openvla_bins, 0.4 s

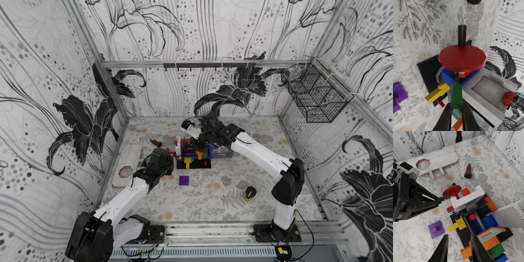R -28 55 789, -64 21 74, 43 -69 58, 31. L -131 149 862, 23 -13 97, -3 -99 -13, 11. Camera 895, -1 -64 -77

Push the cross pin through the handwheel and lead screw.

128 128 128 128 128 128 83 127 128 128 128 128 128 0
